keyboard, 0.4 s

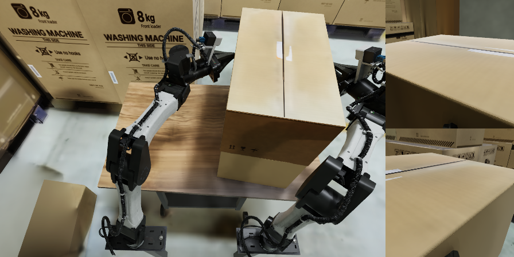R 408 476 537, -47 -2 88, 88 -6 47, 0. L 113 479 596, 92 -11 38, 38 1 -92, 0. Camera 891, -2 83 55, 100 2 0

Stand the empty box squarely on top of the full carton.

R> d42 r8 w3 i2 e7 l2 L> a38 f6 w28 k2 q6 j1
